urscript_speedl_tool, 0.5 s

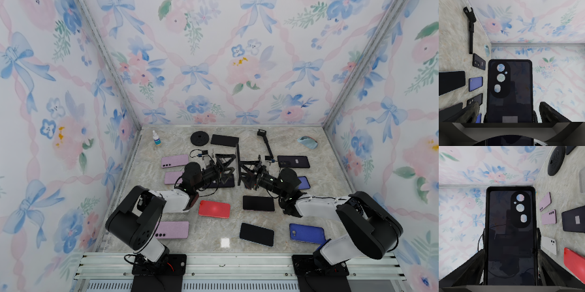R 86 673 422, -87 0 50, 0 100 0, 76. L 52 673 450, 86 -1 51, 0 -100 -1, 91. Camera 885, 0 78 63, 100 0 0

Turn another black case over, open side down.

speedl(in_tool([0.000, 0.000, 0.000, 0.00, 0.00, 0.00]), a=5) # right
rq_move(157) # right
speedl(in_tool([0.004, -0.001, 0.025, 0.00, 0.00, 0.00]), a=5) # left
rq_move(0) # left
